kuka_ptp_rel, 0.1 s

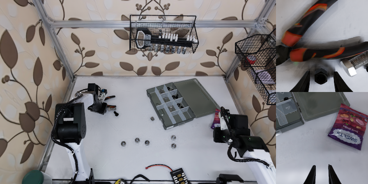R joints -2 49 38 -44 1 0, 237 -316 126, 57 -3 -82, -5 -100 0, 20. L joints 2 116 77 -34 5 18, 435 308 15, 29 -9 -95, -29 -96 0, 41. Camera -121 64 881, 63 2 -78, 1 -100 -1

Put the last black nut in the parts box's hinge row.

R: GRIP(20.1)
L: PTP_REL {A1 -0.02, A2 -0.03, A3 -0.06, A4 0.05, A5 0.06, A6 -0.08}
L: GRIP(0.0)
